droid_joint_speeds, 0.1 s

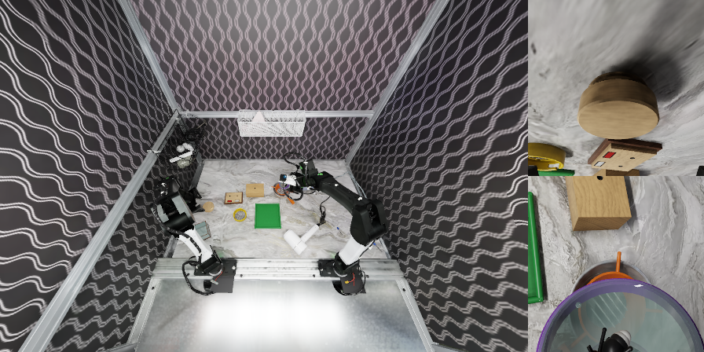R joints 24 99 79 -32 -20 -57, 391 -68 166, 39 54 -74, 92 -15 37, 64. L joints 35 109 82 -68 25 -79, 312 434 85, 17 -38 -91, 91 42 0, 92. Camera -126 58 887, 63 1 -78, 1 -100 -1

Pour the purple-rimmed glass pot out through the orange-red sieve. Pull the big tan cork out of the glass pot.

[-0.23, 0.61, 0.86, -0.65, -0.01, -0.73, 0.43, 0.00, 0.00, 0.00, 0.00, 0.00, 0.00, 0.00]
